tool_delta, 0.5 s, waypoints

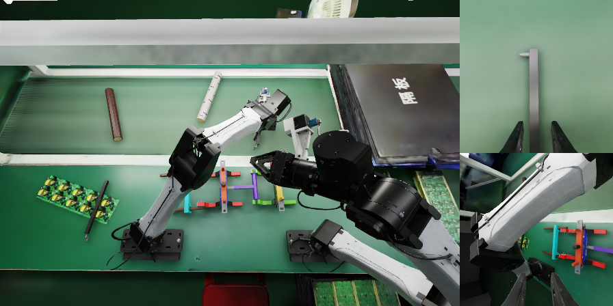R 59 449 162, -73 53 43, 63 77 10, 28. L 116 734 443, 9 86 50, 99 -2 -14, 30. Camera 773, -1 92 38, 100 2 0

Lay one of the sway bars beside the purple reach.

R500500500500500500501 L494498522501499500500
